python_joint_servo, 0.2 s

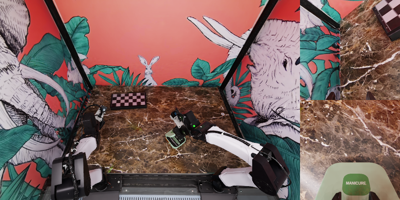R joints 37 77 47 -26 0 0, 274 -103 114, 44 32 -84, 58 -81 -1, 29. L joints 9 70 24 21 -5 43, 352 397 139, 85 28 -44, -7 -77 -64, 34. Camera -121 55 880, 63 0 -78, 1 -100 1
right.servo_j([0.650, 1.346, 0.818, -0.452, 0.006, -0.003])
right.gripper.move(0.029)
left.servo_j([0.163, 1.220, 0.424, 0.363, -0.092, 0.750])
left.gripper.move(0.034)

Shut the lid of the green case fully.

right.servo_j([0.657, 1.271, 0.687, -0.384, 0.026, 0.001])
right.gripper.move(0.030)
